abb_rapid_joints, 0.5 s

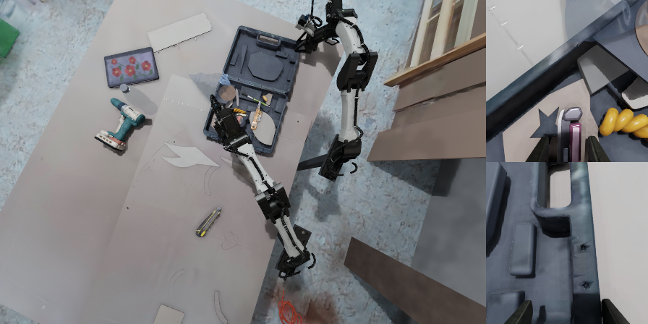R joints -59 160 144 -64 -42 -59, 387 -647 18, 65 23 -73, 15 -97 -18, 56. L joints -36 152 130 -26 -3 -4, 547 -150 33, 57 -35 -74, -51 -86 1, 31. Camera 337 56 938, 4 -8 -100, -90 -45 0
T_ROB_R: MoveAbsJ [-58.9,159.6,144.1,-63.6,-42.2,-59.0], vmax, fine, tool0;
T_ROB_R: g_MoveTo 56.3;
T_ROB_L: MoveAbsJ [-35.8,152.5,130.0,-25.6,-3.2,-3.8], vmax, fine, tool0;
T_ROB_L: g_MoveTo 31.1;

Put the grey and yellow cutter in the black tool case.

T_ROB_R: MoveAbsJ [-61.1,153.2,132.7,-50.7,-47.3,-60.0], vmax, fine, tool0;
T_ROB_R: g_MoveTo 56.2;
T_ROB_L: MoveAbsJ [-35.6,145.5,130.3,-34.2,-5.9,-7.1], vmax, fine, tool0;
T_ROB_L: g_MoveTo 30.4;
